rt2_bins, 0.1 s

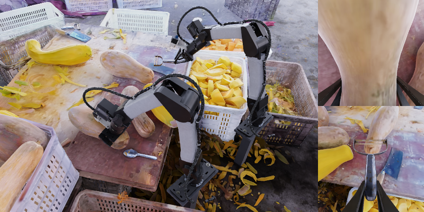R 478 -168 469, 51 50 -70, 69 -72 -1, 24. L 373 328 364, 48 -4 -88, 19 -97 14, 93. Camera -281 673 1210, 53 -50 -69, -68 -73 1

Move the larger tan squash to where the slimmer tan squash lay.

0 128 128 128 128 128 128 218 129 129 141 129 127 128 0
